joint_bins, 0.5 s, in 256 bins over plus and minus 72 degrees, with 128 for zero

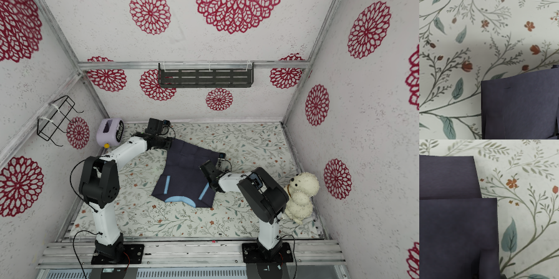R joints 38 107 51 -1 38 40, 377 -139 34, 74 -23 -64, -25 -97 6, 12. L joints -17 116 90 -28 1 0, 501 153 115, 58 -18 -79, -29 -96 1, 11. Camera -130 -67 875, 65 -1 -76, -1 -100 0

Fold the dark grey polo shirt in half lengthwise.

128 128 127 130 129 127 0 128 127 126 130 128 128 0
